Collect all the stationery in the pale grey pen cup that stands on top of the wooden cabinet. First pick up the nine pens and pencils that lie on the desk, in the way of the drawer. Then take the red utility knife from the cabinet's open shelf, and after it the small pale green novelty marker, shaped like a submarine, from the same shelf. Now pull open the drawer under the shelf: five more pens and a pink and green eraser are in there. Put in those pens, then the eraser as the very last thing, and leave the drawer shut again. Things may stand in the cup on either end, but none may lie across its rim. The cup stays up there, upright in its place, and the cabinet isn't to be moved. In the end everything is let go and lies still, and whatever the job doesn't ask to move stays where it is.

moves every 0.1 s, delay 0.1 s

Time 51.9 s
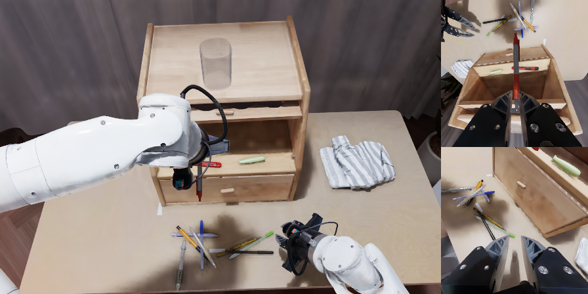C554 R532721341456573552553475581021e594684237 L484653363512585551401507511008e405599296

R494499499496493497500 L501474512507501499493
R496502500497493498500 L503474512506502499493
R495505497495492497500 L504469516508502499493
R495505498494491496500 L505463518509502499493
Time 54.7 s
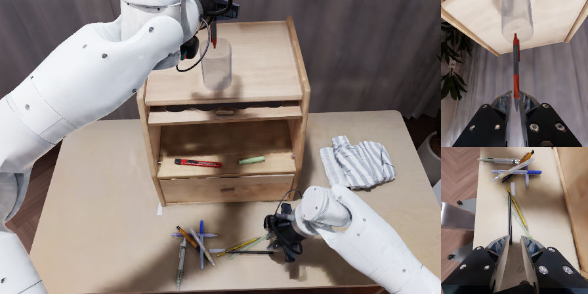C554 R526734339457591500501500600021e599674274 L492594409527538589404501529008e418596303

L501495507
L501496507502500500493
Re505493503 L501496506
Re505493503 L501498505501500500493
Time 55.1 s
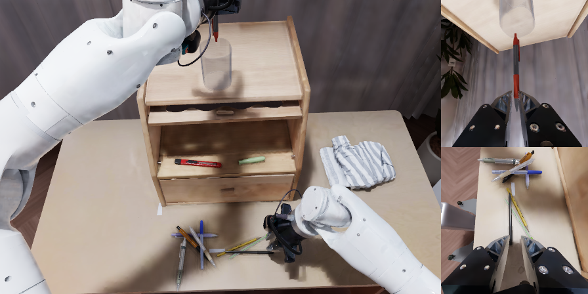C554 R525735339457590500501500600021e600674274 L493593412528535589404500530008e419596304

R502500500 L500498502
hold
hold
hold
R498499501500498500500
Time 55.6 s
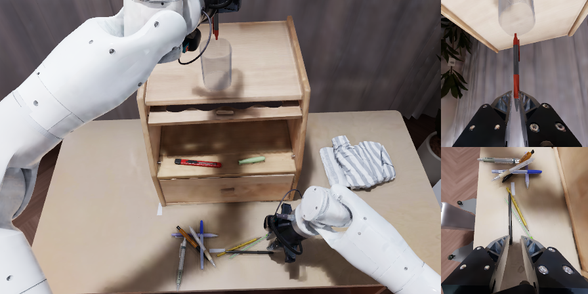C554 R526735339457590500501500600021e600672275 L493592413528535590405500530008e420596304

R496497502501496499500
R492495504501491498500
R488494505500488498500
R487492508501487497500
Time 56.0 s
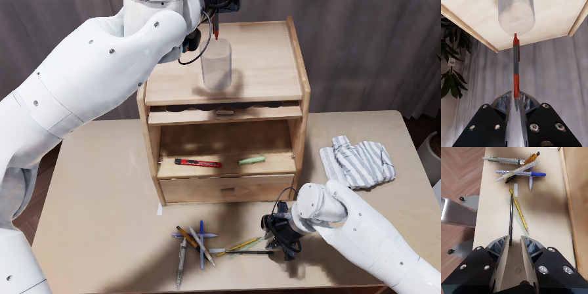C554 R524733339459591497492500600021e599671279 L493592413528535590405500530008e420596304

R487493508501487497500e492488526
R488493506501489498500e494486524
R495496505501494498500
R495497503500495499500
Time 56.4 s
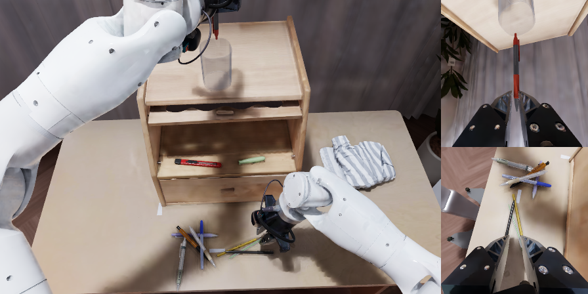C554 R520731342464593492476499597021e596668288 L493592413528535590405500530008e420596304

R494498502500494499500
R493496503500494499500e496488515
R494496503500494498500e497485516
R497497505501494498500
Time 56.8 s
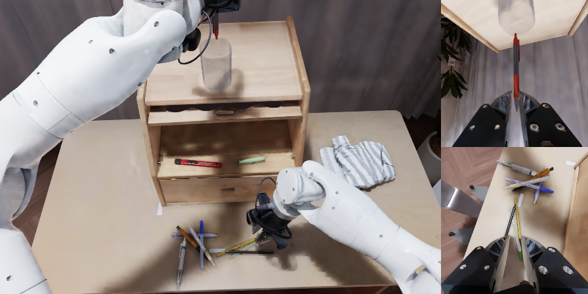C554 R517729343467594489468500595021e594665292 L493592413528535590405500530008e420596304

R495497503500494499500
R496499501500497499500
R498499501e500494504
Re502494502
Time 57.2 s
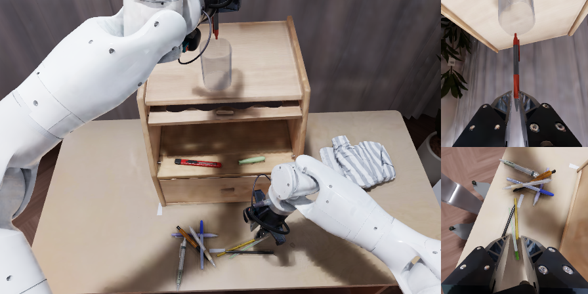C554 R516729343468594487463500593021e592663295 L493592413528535590405500530008e420596304

hold
hold
hold
R501501499500502501500
R502502497500504501500
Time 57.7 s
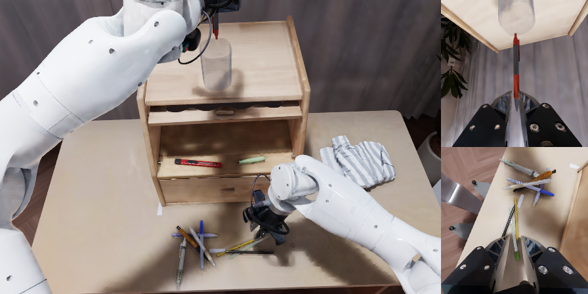C554 R516729344468594488464500593021e593662295 L493592413528535590405500530008e420596304

R506505493499508501500
R507506491499511502500e514497487
R509508489500513502500e516497483
R510508489500512501500
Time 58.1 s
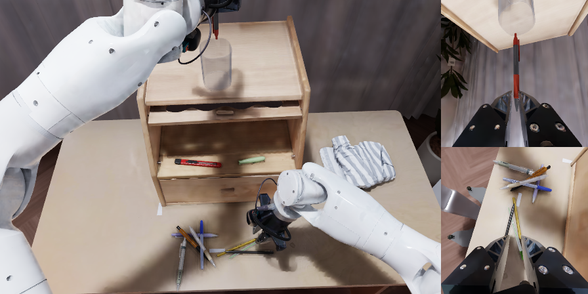C554 R518730341464593492476499597021e597662291 L493592413528535590405500530008e420596304

R508507489499509502500
R505504495499505501500
R504503496499505501500
R503502496500506501500
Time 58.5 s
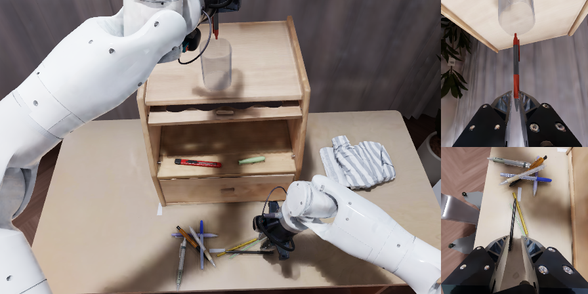C554 R521733338462592496488500599021e601663286 L493592413528535590405500530008e420596304

R505504494500506501500
R504504494500506501500
R504504495499505501500
R503503495499504501500
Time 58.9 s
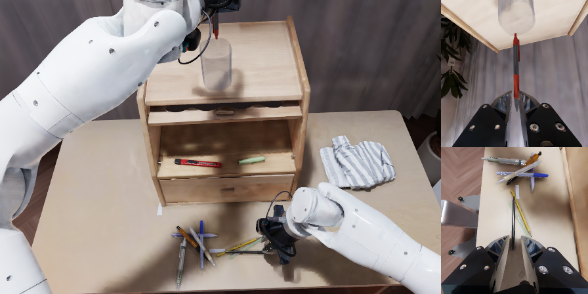C554 R522734337461592499497500600021e603663282 L493592413528535590405500530008e420596304

R502501498
hold
hold
hold
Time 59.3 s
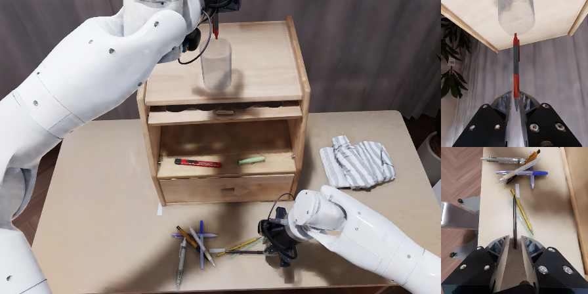C554 R523735336460592500500500600021e604663280 L493592413528535590405500530008e419596304

R501505500 L500510502
R502511500 L500519504498500500493
R504516499 L500533503497500501493
R504518499500499500500 L501537502
R503515499 L500533502
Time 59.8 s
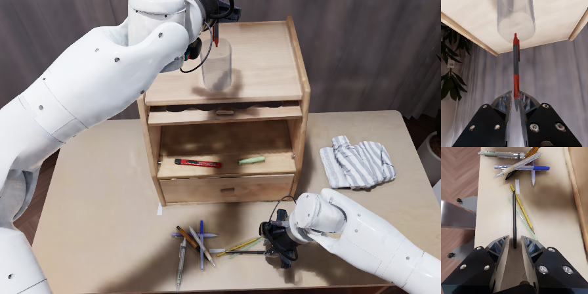C554 R524739336460592500500500600021e604664280 L493600414527536589404500529008e418598305

R501512499 L500533501
R500510499 L500532500
R500509499 L500532499498501500493
R500506499 L500518499
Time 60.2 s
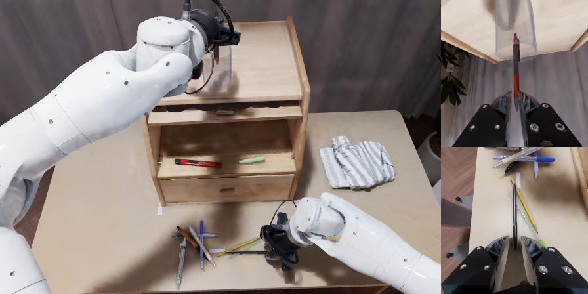C554 R525743336460592500499500600021e603665279 L493612414527536589404500530008e416603306

R499505500 L502513503497500501493e504508505
R499505500 L504514506495500502493e509507507
R500505499 L503513506495500501493
R500503499500499500479 L502506507495500501493
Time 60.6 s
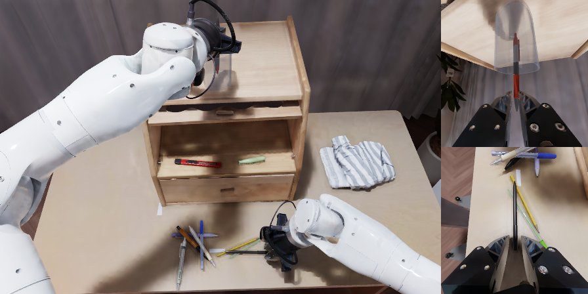C554 R525744336460592500499500600021e603666279 L494619416527542587405499530008e418605308

R500502500500500500479 L503504507495500501493
R500502500500500500492 L503501507495500501493
R500502500500500500493 L503501507495500501493
R500501500500500499493 L502499505
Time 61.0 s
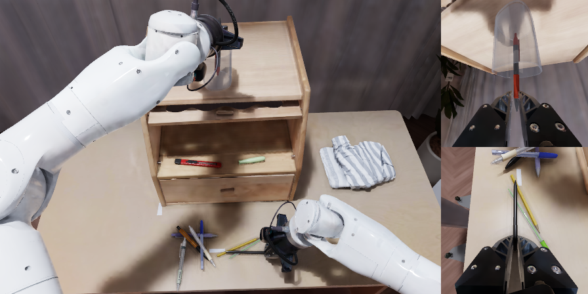C554 R525745336460592500499499600007e603666279 L495620418526548584405499530008e422605310

L501500504497500501493
L502502505496500501493
L503501504
L500501502499500500514
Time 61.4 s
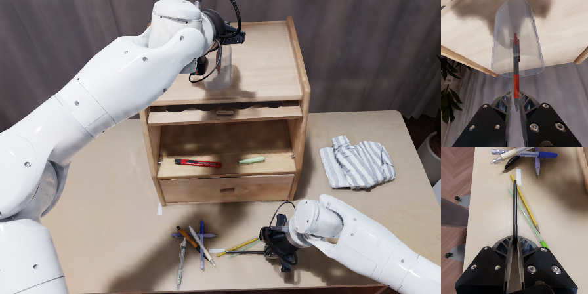C554 R525745336460592500499499600007e603666280 L495620420525552582405499530008e426604311

L500501501499500500509
L501500500499500500506
hold
hold
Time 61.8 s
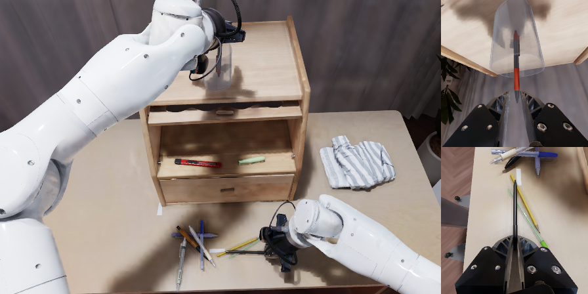C554 R525745336460592500499499600007e603666280 L495620421525553581404499530017e426603311

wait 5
R500497499 L500497499
R500493499 L499493498
R500481500501499500493 L496489490499499500500
R500471502502498499493 L493486484498498500500
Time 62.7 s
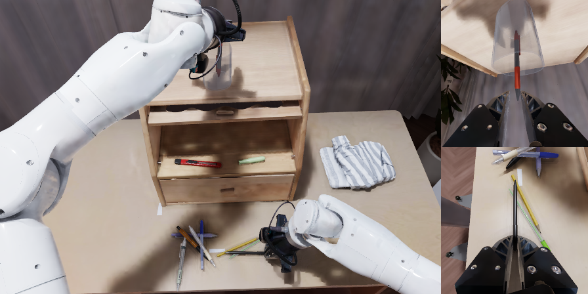C554 R525742335461592500498500600007e603665280 L495619419524554581404500529017e425602310

R501464503504496497493 L491490476496497500500
R501461503506495496493 L490496470495497500500
R501466502506495497493 L491498473496498500500
R501467502507494496493 L492503472495497500500
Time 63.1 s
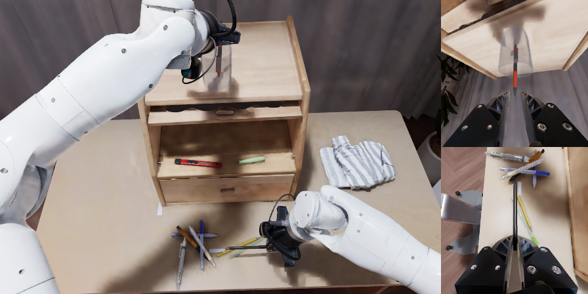C554 R525730336465594503493495600007e605660281 L491616409521559578403502525017e421600307

R502466502508493494493 L492509469494496499500
R500463503509492494493 L492511468494496500500
R500475502506495497493 L494507479496497500500
R500476504505495497493 L495509479496497500500
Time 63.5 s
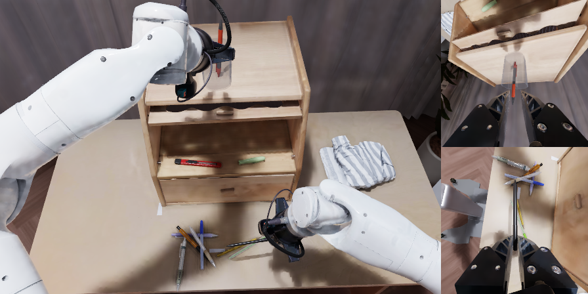C554 R526718336471595509483485597007e607655283 L488620398518565574402505519017e415599303

R502471506506494495493 L492516473494496500500
R500464509509493494493 L493518469493496500500
R499475505506495496493 L495512479495497500500
R498476507506494497493 L496514481496497500505
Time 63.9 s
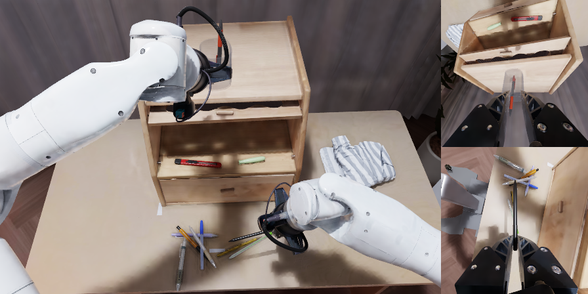C554 R526706339477596516473478594007e607650286 L485626386514572568401507513017e411598301

R499471511507493495493 L494520476494496500505
R499465514509492494493 L494524472493496500500
R498477509506495497493e500480509 L496514482496497500500
R498477509506495497493e500478508 L497518484495497501500e498492493
